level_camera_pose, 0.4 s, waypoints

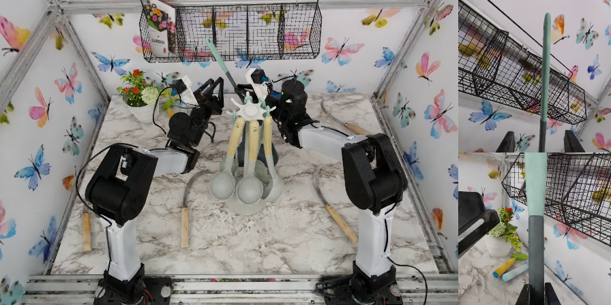R 20 581 632, -79 1 61, 61 -14 78, 12. L -54 537 615, 38 -37 85, 67 -53 -52, 37. Camera 835, -2 83 56, 100 2 0
R505645408421501561561486578012 L487634404538463585567447448037

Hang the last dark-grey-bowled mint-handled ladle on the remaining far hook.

R505646408421502561561486578000 L487634404538463585567447448038
